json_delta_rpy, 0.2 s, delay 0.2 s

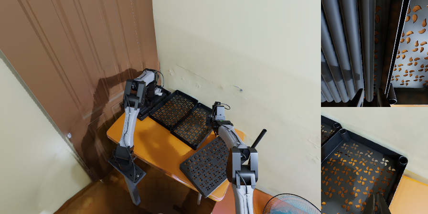R 535 90 68, 67 34 -66, 46 -89 1, 7. L 396 486 52, -9 -1 -100, -2 -100 2, 22. Camera -221 -104 908, 54 44 -72, 63 -78 0

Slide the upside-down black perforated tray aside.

{"right": {"position": {"x": -0.4, "y": -0.2, "z": -1.0}, "grip": 0.07}}
